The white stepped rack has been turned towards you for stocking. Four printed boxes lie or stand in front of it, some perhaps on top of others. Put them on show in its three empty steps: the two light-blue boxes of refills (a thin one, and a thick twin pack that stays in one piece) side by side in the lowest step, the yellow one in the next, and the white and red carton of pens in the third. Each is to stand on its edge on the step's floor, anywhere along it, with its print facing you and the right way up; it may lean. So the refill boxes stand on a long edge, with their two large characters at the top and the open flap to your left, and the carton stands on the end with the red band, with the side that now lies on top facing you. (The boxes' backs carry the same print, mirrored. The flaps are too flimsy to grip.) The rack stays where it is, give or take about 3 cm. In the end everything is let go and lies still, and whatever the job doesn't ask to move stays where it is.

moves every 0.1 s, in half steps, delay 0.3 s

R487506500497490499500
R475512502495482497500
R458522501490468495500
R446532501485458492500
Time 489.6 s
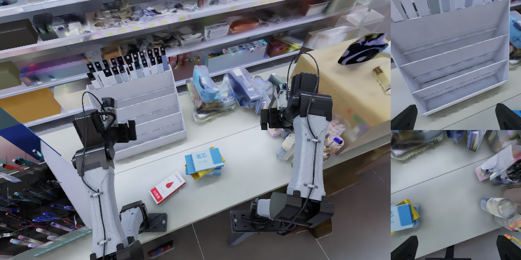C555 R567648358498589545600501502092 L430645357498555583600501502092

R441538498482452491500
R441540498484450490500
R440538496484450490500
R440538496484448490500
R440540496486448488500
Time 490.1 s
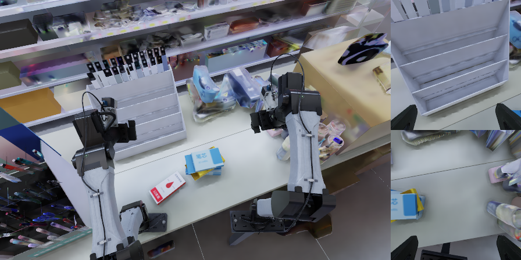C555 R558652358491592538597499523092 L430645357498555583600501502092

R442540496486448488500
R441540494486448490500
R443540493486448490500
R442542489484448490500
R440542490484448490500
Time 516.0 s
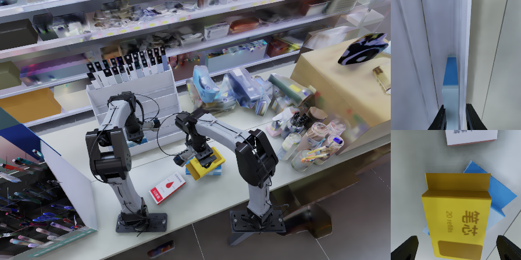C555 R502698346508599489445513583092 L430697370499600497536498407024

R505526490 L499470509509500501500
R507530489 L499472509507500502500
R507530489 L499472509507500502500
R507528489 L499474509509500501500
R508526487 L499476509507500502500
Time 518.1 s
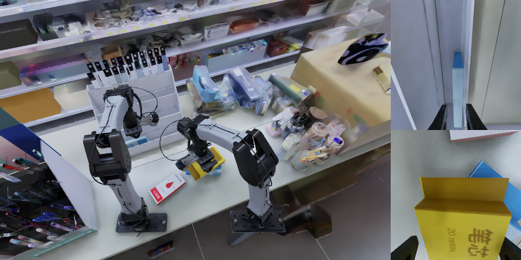C555 R504705344509599488446515583092 L430690372498600502536502407024

hold
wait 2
R501504497
R503508495
R504510492
R506514492503500501500
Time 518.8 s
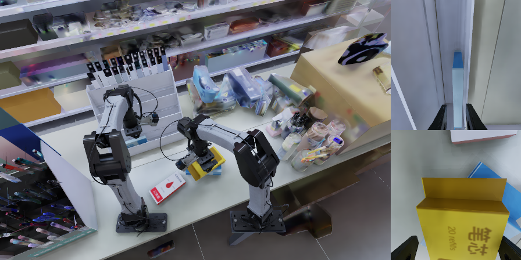C555 R503704344508599488445514582092 L430690372498600502536502407024

R506516494513500508500
R506514494524500515500
R506506492518500509500
R506500494509500501500
R504504499
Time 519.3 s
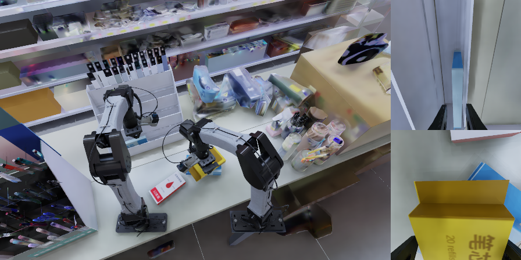C555 R504707343503600494445507583092 L430690372498600501536502407024

R503506501
R503504501
R503502501503502495500
R503502501503502495460
R503502501501502496460
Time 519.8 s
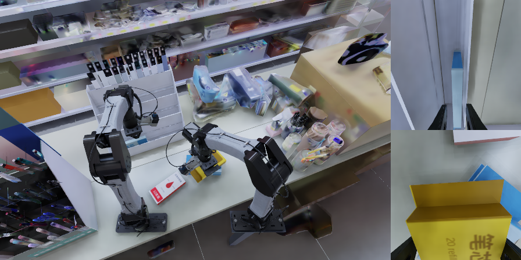C555 R504707342498600498444500583092 L430690372498600501536502407024

R503502501499502498460
R501502502499502498460
R501502502500502500460
R501502502500502500460
hold
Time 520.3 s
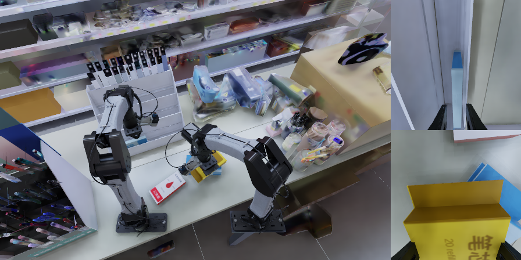C555 R504707342500600500444500583082 L430690372498600501536502407024

R502478499 L525490494497498490500
R500454500 L553478487494496483500
R494440506507498502490 L573466487496494474529
R480432517520498508490 L589454494501494470529
R480430517526496510490 L594448497502492468514
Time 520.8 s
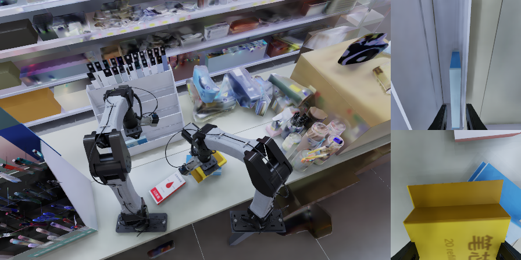C555 R505707341502600498444502583082 L431690370499600499537499407024

R483442514520496510490 L569458505505494475500
R480452515524496509490 L571460504504492473500
R476460516528496510490 L577458498501492470500
R473460513533496510490 L590452492500492466500
R483466512526498508490 L573458499501494472500
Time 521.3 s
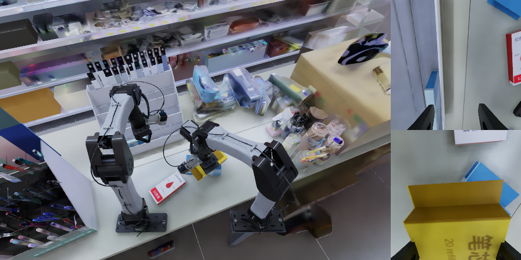C555 R504699342500600505443496582082 L444685366513599494539489408053

R490480508523498505490 L573456499501492472500
R486488509525498507490 L580456495498492469500
R481488506530496507490 L594452491497492465500
R489486506523498507490 L574458495500494473500
R486486509528498508490 L578464494499494471500
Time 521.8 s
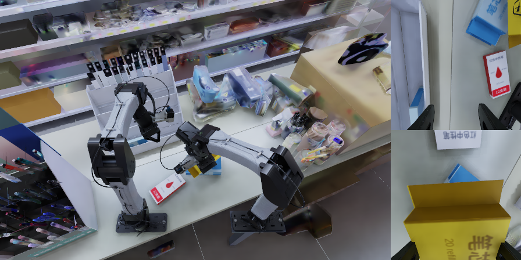C555 R499695343495598521441480578082 L457679363527596491540480410053

R478490511535496510490 L585468489496494470500
R481490506532496507490 L581472491497494472500
R482490508533498506490 L556480492498496480500
R475490514539498510490 L531490498498496486500
R469490514546496512490 L518494503497498490500
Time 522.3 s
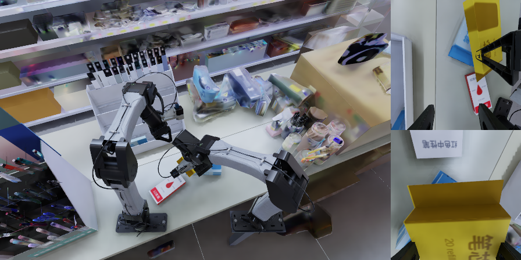C555 R494695344487592537440463571082 L471674360541590489538472412053

R474490511547496510490 L516496503499498492500
R475488514549496509490 L514496504499500492500
R476484516549496509490 L514496504500500494500
R475482519551498507490 L511498503
R476482518549498503490 L507500502
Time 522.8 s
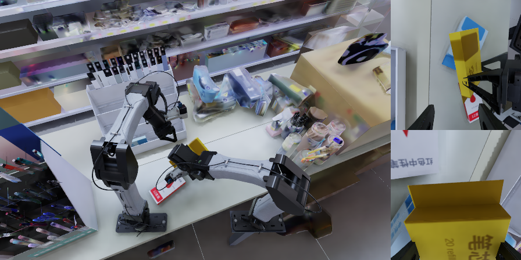C555 R485696345476578558442440556082 L474673359546588489539469413053

R490490516535500497490 L503500503
R499500515530500490490
R492498515530500495490
R487496513528498495490
R492500509522498491490
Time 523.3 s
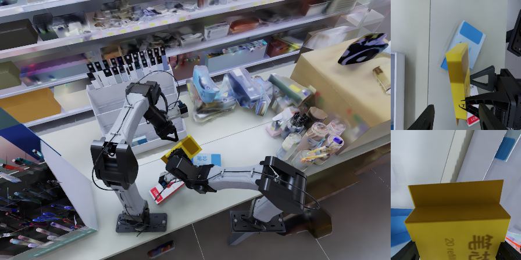C555 R478694348466555576450421535082 L476672359548587489538468413053

R496500508522498491490
R492496507521498493490
R494498506521498493490
R492498507521500493490
R497500505517500493490
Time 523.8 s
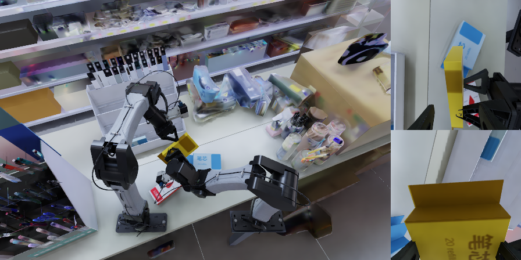C555 R474692350463542583453415522082 L476672359548587489538468413053

R503506503510500491490
R505504503507502489490
R503502501506502492490
R503500501504502494490
hold
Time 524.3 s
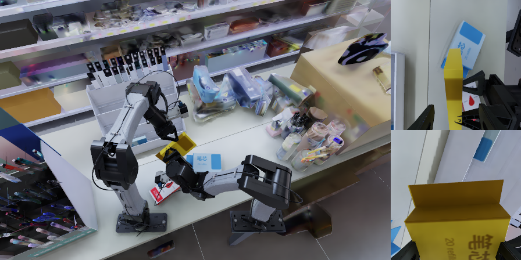C555 R472692351462534586453413514082 L476672359548587489538468413053

hold
hold
hold
hold
hold
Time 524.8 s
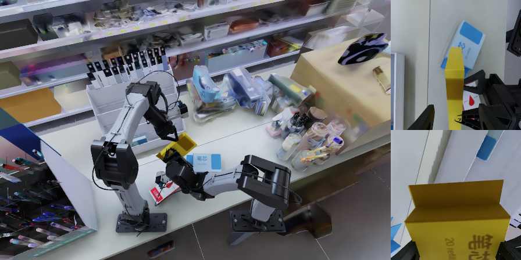C555 R472692351463534587451414513082 L476672359548587489538468413053

L511516503503498495500
L522532503503496491500
L527544487497498490500
L528538476494498494500
L520516477496498495500
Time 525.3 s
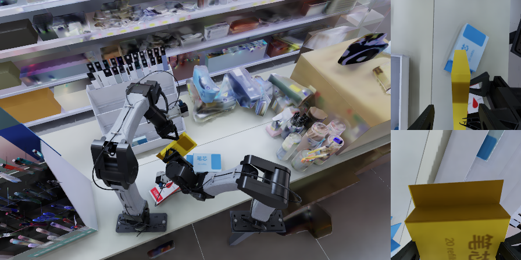C555 R473692351464534587450414513082 L477674362549587492538471412053

L510500480
L505490482
L503488484
L503488484
L503488484
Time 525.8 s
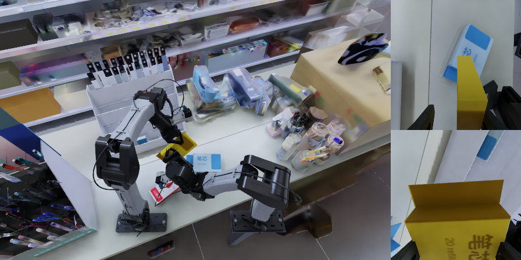C555 R473692351464534587450414513082 L480681361550586490538468413053

L502490487501500496460
L501494491499500498460
L501500496497500499468
L498502501500500500481
L498502501500500500484
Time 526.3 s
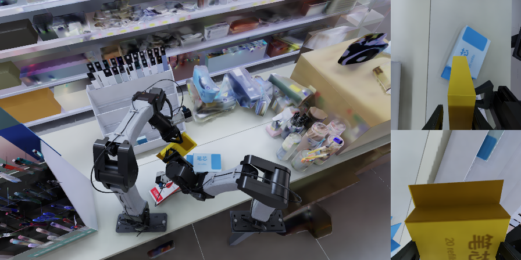C555 R473692351464534587450414513082 L481680359552585491538468413026

L498502501500500500484
L498502501500500500484
R498498501500498500514
R498498501500498500511
R498498501500498500510
hold
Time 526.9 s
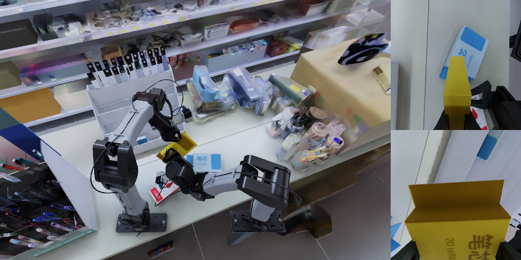C555 R473692351464534587450414513082 L481680359552585491538467413016

hold
hold
R510492478
R519484456
R528484451490504503500 L482488508504500507490
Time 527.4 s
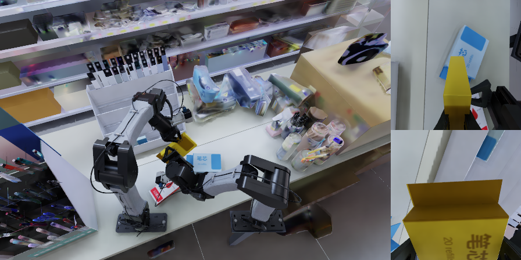C555 R472692351463534587450414512092 L481680359552585491538467413016

R540486460483514506500 L463480514509500514490
R542494486474522511500 L441466525516502524490
R528490503470526516500 L424456537523502531490
R514482510475524521500 L429462535522504529490
R509484514474522523500 L425466535521504531490
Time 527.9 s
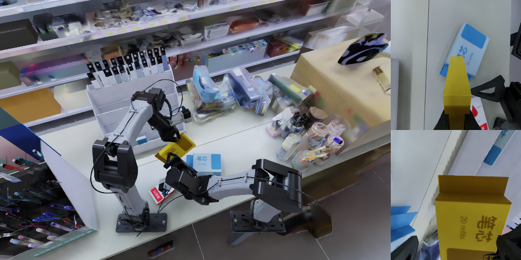C555 R477692343466543584443420518092 L479679359550586491539469413016

R513492515470522518500 L420466532519504534490
R513494515470520516500 L423466534519504532490
R509492514470522518500 L419468535517504532490
R510496511467522515500 L414470534516504535490
R509498510471520514500 L420474532515504533490
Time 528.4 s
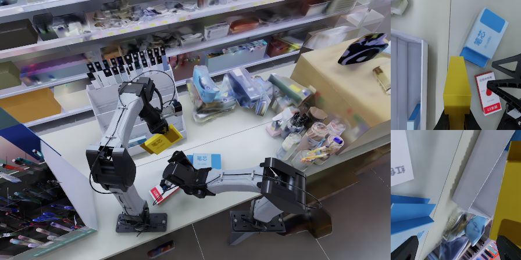C555 R482693344476558578447425539092 L466670364535594502542486410016

R509504510470520512500 L416474533514504536490
R511512509467520509500 L412470535514504537490
R511514509468520506500 L416474533514502536490
R509512510466520507500 L412476535512502536490
R511512507466520505500 L409476536512502536490
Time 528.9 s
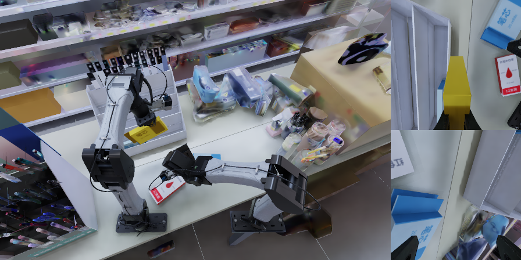C555 R485692347483571568455433559092 L452663369519597513542504409016

R511512507468520506500 L413478537511502534490
R512514505464522505500 L410488542509502535490
R516516505459524503500 L410496548509504535490
R508512504470518505500 L431504539505502528490
R507512502468520506500 L453504524502502520490
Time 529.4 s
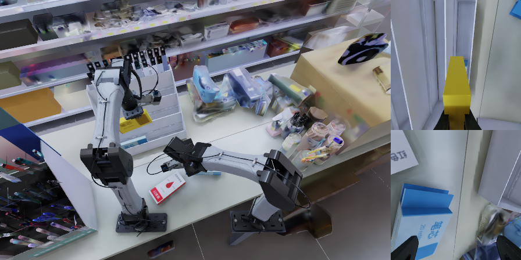C555 R489693349490584554463447576092 L438657375502598522539519410016

R516512499461522502500 L473498513501500515490
R521514506454526502500 L478496511502500512490
R518516505455528504500 L480496511501498510490
R517518501453528505500 L482498510501498508490
R516518499453528505500 L484498509500498506490
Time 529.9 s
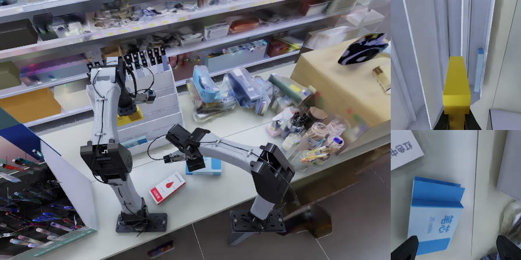C555 R493695351498594534474467591092 L431658379493597525535525410016

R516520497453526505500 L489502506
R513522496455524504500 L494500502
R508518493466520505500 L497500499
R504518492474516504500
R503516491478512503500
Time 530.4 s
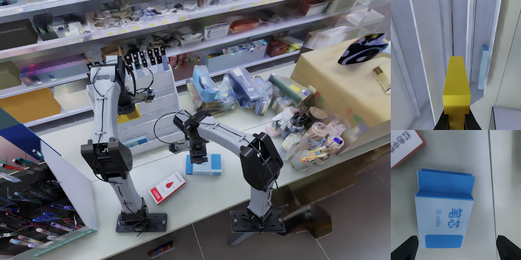C555 R499697353502600506490494599092 L429657381490596525535527410016

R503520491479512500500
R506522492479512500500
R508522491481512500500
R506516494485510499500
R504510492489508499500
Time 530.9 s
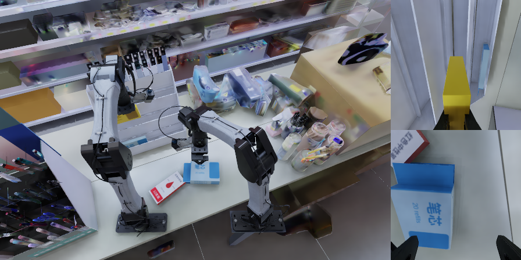C555 R500700353500600492497508600092 L428657381489596525535527410016

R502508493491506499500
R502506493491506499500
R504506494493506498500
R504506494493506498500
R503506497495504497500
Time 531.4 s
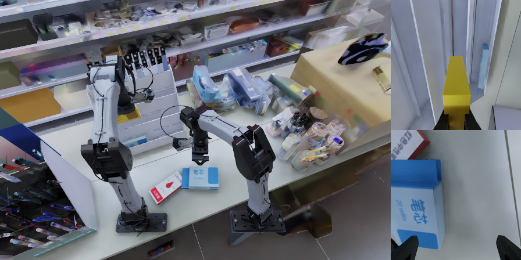C555 R500702352499599487500513599092 L428657381490596525535527410016

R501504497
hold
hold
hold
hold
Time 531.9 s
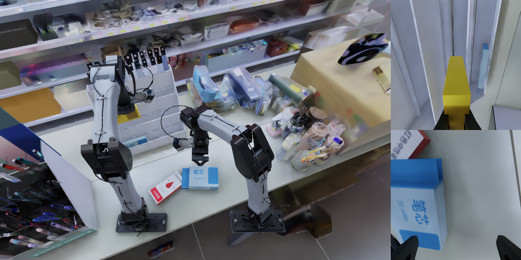C555 R501703352500599484502516599092 L428657381490596525535527410016

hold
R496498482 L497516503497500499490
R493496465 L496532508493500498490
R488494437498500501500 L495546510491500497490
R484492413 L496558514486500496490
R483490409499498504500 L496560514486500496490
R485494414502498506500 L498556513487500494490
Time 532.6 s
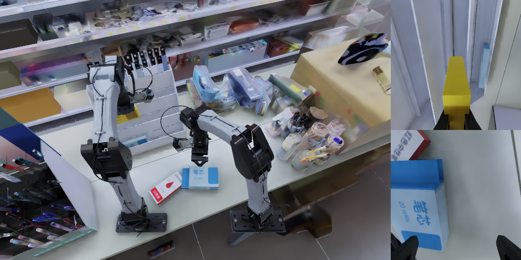C555 R501703350501599483503517598092 L427658381489596524535527410016

R492498442 L500558513487500494490
R498498467 L500564513485502492490
R501496485 L502568512485502492490
R503496489 L505564509487502492490
R505496488 L506556504489502491490
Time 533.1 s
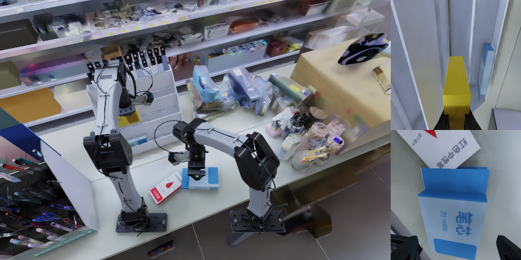C555 R497703335501598481501519598092 L425667384490598517536519409016

R503496489 L507538502493502492490
R501494491 L509534501496500493490
R500496494 L509534501496500493490
L510536499494502494490
L508534499494502494490
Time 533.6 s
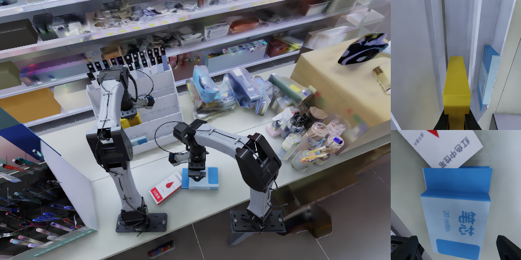C555 R498703334500598482502518598092 L425676386492599511536513408016

L508536498494500494490
L508536498494500494490
L508532498494500494490
L510526497496500493490
L510522497496500493490
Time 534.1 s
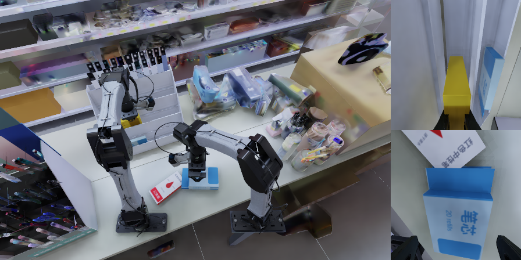C555 R498702334500598482501518598092 L424680387493599509536511408016

L510518497496500495490
L510518497496500495490
L510518497496500495490
L508514499
L506508500
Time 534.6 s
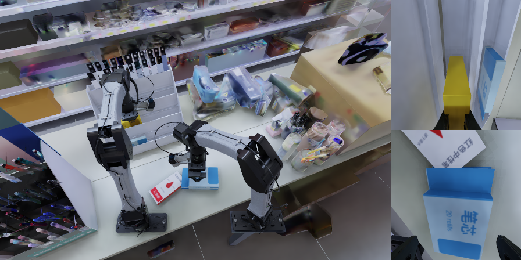C555 R498702334500598482501518598092 L424681387493599508537510407016

L504504501
hold
hold
hold
hold
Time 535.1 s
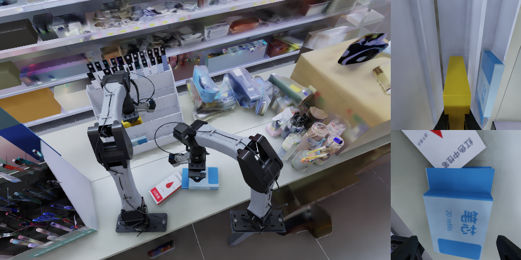C555 R498702334500598482501518598092 L425683386495600506537508407016

L500500500500500500516
L500500500500500500516
L500500500500500500513
hold
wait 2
R498510501 L499486498
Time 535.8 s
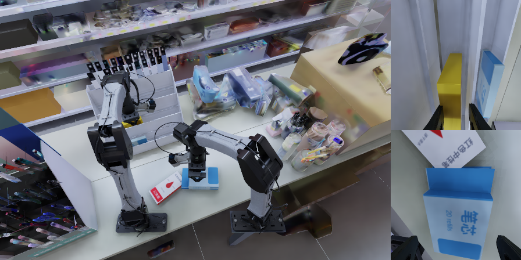C555 R498702334500598482501518598092 L425683386496600506537508407030

R494520502499502503500 L501472497
R498526501 L502460499
R501526497 L501456504
R504524499 L499464504
R502520499 L499474503
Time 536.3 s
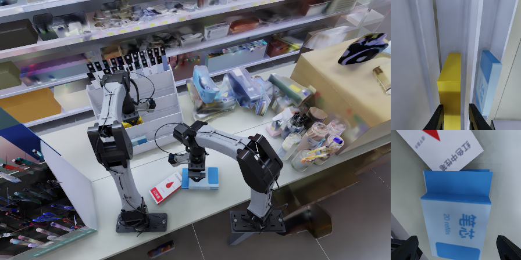C555 R497704334498599483501517599092 L425682386496600506537507407030

R502520499 L499484503
R502522499 L501490502
R504522494 L501492502
R503520491496500495500 L501492502
R504516486496500495500 L500494500
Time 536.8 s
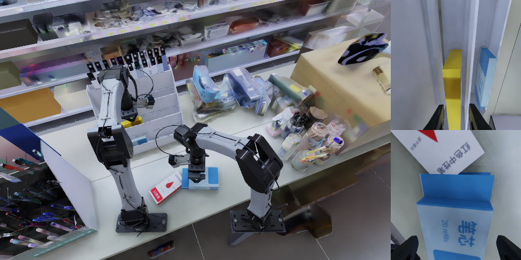C555 R497706334497599484501516599092 L425677386495600507537508407030

R501512485 L498492501
R503510491 L498494501
R501506496 L501496502
R500504500
R500504500
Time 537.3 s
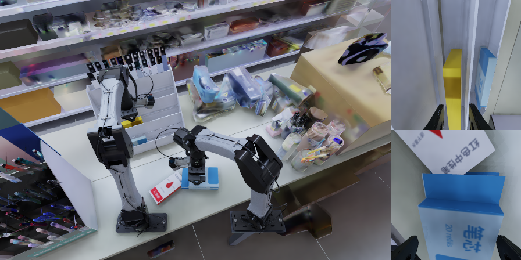C555 R497708332498598483500517598092 L425676386495600507537508407030

R500504500
R500504500
R500504500
R500504500
R500504500
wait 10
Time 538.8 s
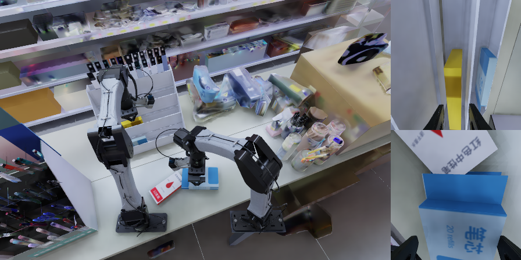C555 R497709332498598482501518598092 L425676386495600507537509407030

hold
R501504497
R500508494
R501512491502500499500
R505514488504502499500
R506512487510502499500
R506510487516502499500
R508508491520502498500
